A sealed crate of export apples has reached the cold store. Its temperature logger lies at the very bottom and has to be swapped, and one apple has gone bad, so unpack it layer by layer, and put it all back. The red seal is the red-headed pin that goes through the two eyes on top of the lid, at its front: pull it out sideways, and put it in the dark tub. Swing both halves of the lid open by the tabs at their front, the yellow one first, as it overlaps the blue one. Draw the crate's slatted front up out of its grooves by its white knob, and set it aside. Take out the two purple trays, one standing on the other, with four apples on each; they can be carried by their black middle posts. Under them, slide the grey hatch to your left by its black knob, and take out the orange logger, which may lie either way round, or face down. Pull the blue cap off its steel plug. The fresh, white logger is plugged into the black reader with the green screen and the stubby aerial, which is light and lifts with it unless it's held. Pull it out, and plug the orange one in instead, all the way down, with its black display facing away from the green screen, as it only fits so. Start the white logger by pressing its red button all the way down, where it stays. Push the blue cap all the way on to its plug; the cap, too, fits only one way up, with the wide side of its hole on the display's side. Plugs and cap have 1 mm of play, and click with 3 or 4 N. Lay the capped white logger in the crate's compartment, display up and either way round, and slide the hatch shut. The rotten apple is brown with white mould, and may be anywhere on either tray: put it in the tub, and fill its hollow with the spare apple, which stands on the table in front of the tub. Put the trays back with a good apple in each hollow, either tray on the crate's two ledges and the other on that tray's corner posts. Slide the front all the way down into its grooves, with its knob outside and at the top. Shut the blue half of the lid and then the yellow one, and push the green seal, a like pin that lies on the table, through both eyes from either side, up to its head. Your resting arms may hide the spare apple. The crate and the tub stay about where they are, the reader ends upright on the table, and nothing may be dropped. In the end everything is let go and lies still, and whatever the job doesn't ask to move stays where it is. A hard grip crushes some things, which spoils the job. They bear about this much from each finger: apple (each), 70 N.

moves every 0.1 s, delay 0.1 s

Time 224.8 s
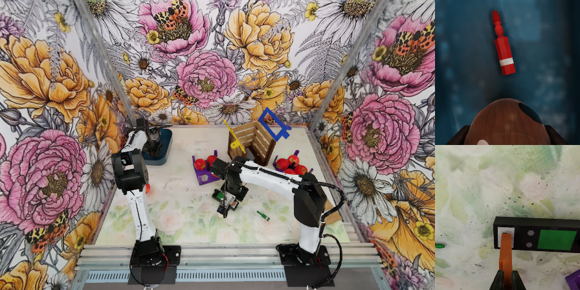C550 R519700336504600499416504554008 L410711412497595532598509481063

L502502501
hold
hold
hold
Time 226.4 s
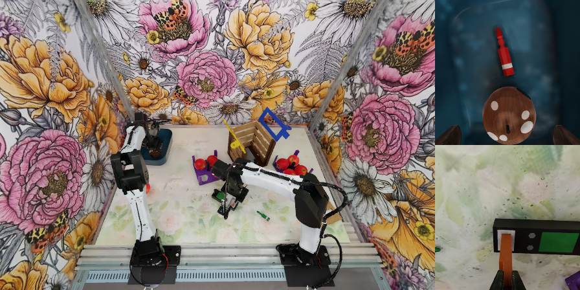C550 R519702336502600500416502554008 L411703411498595532598508481085

R507516494497500496500 L487470462513489495500
R507516494497500497500 L484469480515491497500
R507516495497500497500 L484472483516498492500
R507516495497500497500 L488479478514506487500
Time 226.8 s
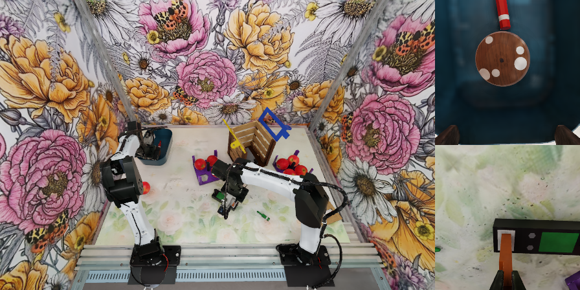C550 R519702336502600500416502554008 L409700397500594535599504489086

R507516494497500496500 L493484465511512485500
R508516494497500496500 L493480461510514486500
R508516494497500496500 L500479475510513491500
R508516494497500496500 L506480472506514495500
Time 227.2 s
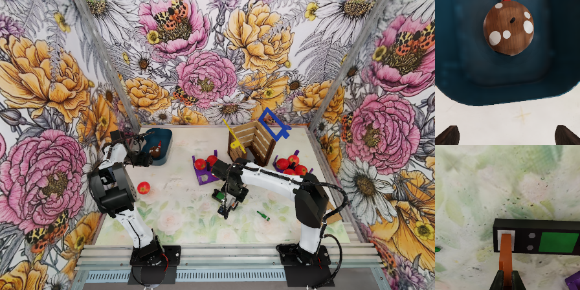C550 R519702336502600500416502554008 L403698385517589541598489482086

R507516494497500496500 L508484465502514498500
R507516494497500496500 L508486465500512499500
R507516494497501496500 L505486459497510502500
R507516495497501497500 L505487456494510506500
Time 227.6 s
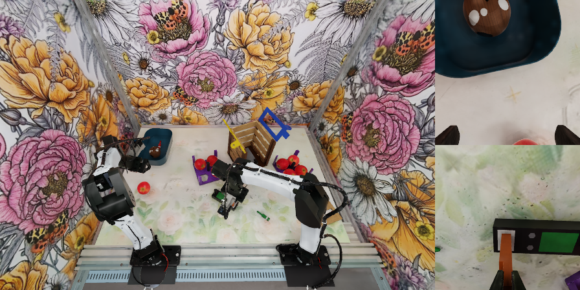C550 R519702336502600500416502554008 L405696377523589539595488471086

R507516495497501497500 L507489456493509507500
R507516495497501497500 L505490453491508510500
R507516494497500496500 L503492454490507511500
R508516494497500496500 L501493456490506511500
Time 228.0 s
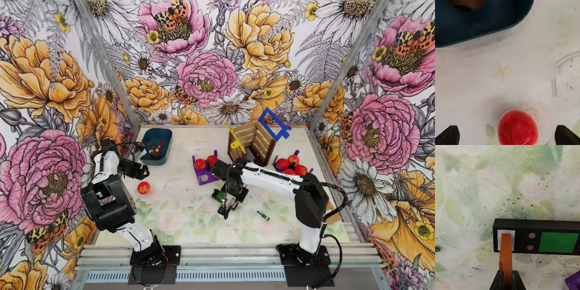C550 R519702336502600500416502554008 L408694367521592532593491464086

R508516494497500496500 L500494461490505510500
R508516494497501496500 L500495472493503507500
R507516494497500496500 L500501478494502506500
R507516494497500496500 L501505482495501505500
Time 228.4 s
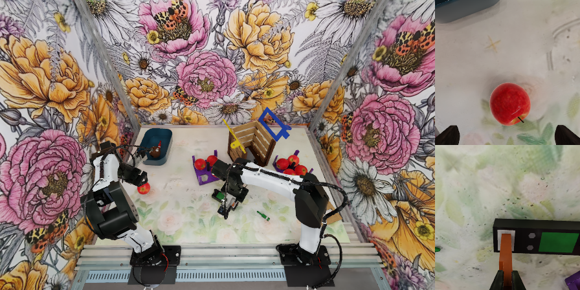C550 R519702336502600500416502554008 L408694358515596524591496460086

R507516495497501496500 L501506483496501505500
R507516495497501497500 L500504487498501505500
R507516495497501497500 L500502490499502505500
R507516495497500497500 L499501492500501505500
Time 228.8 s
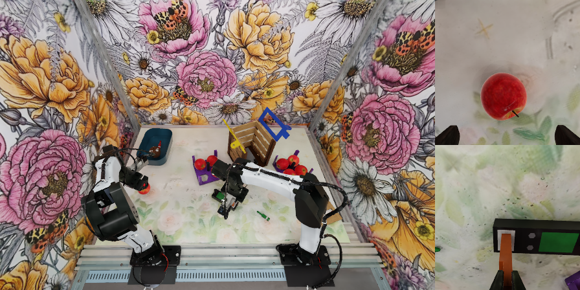C550 R519702336502600500416502554008 L409697354514597519591495459086

R507516494497500496500 L500501492499501505500
R508516494497500496500 L500500492500501505500
R508516494497500496500 L499497494500501504500
R507516494497500496500 L498495495501501503500
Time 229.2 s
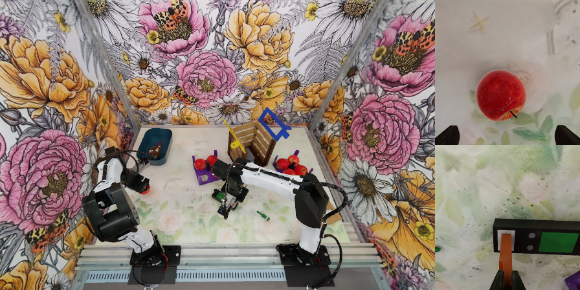C550 R519702336502600500416502554008 L409700353512598517591496458086

R507516494497500496500 L498494497501500503500
R507516494497500496500 L498494497
R508516495497501497500 L499494496
R507516495497501497500 L499494496
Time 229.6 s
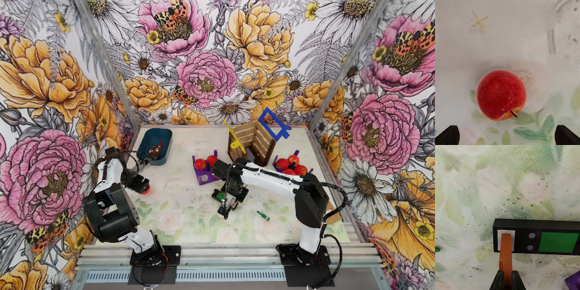C550 R519702336502600500416502554008 L409700353511598517590497458086

R507516495497501496500 L500495496
R507516494497500496500 L500497497
R507516494497500496500 L501500497
R507516494497501496500 L501501498
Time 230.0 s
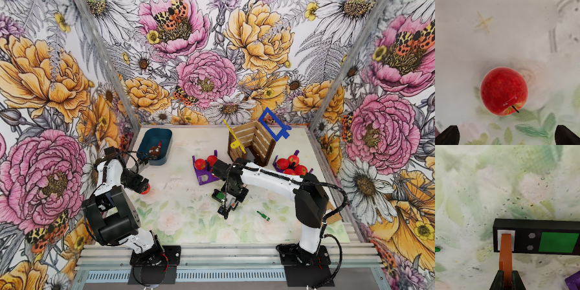C550 R519702336502600500416502554008 L408698352509598519591500458086

R507516495497501497500 L501501498
R507516495497501497500
R507516495497501497500
R507516494497500496500
R508516493496500496500
R504508497498500498500 L499510503
R500500501500500500500 L499520507
R499500501501500501525 L499529509
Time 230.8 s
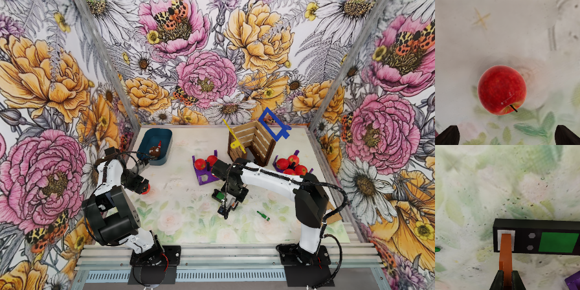C550 R519702336502600500416502554008 L409699352509598518591499458086

R499500501500500501525 L499533512
R500500500500500500516 L498535514
L498534515
R504486500500502501500 L497523514
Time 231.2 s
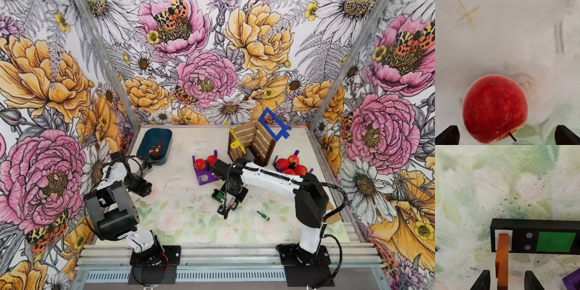C550 R518702337501600501415501553032 L410709352510598516590498457086

R507472501500504502500 L496513511
R508471500500504502500 L495505509
R518477502500511506500 L496504507501499501495
R527485502500517509500 L497504504500499500495
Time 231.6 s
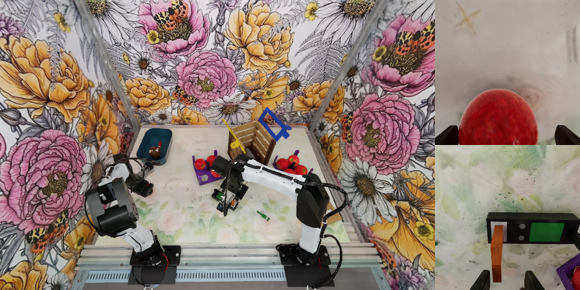C550 R518697339498600502417498556032 L410712355509598518590499457085

R534490505500522512500 L498504504500499500490
R531492508501524514500 L498504503500499500490
R525494509502524516500 L498502503500499500490
R522496509502524517500 L499501502500500500490
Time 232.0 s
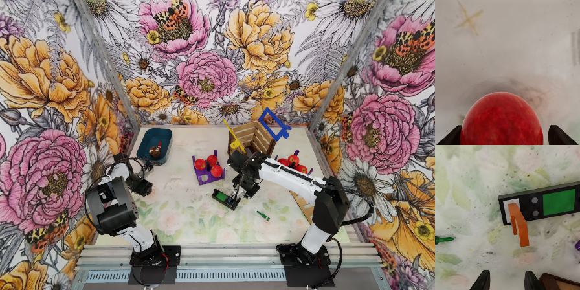C550 R530695341489599503432490573032 L409713355509598518590499457071

R521496510502524517500 L499500501500500500490
R521495511502524518500 L500499501500500500490
R520495512503524518500 L500499501501500500490
R520495511503524518500 L500499501501500500495
